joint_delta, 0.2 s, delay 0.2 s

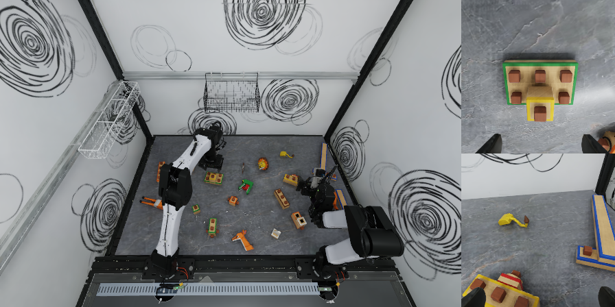R joints -3 86 14 56 3 3, 368 -326 96, 96 -8 -28, -9 -100 -3, 92. L joints -20 129 121 -80 0 -9, 417 149 105, 4 -2 -100, -20 -98 1, 64. Camera -126 65 886, 64 -1 -77, 0 -100 1

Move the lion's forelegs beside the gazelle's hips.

L499505496485502499499
